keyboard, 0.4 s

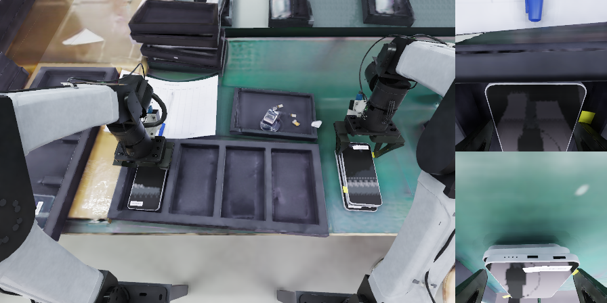R 317 541 283, -2 95 -31, 100 0 -7, 92. L -202 552 257, -1 100 -1, 100 0 -7, 82. Camera 572, -1 88 47, 100 2 0

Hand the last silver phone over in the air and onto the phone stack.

L> f2 s1
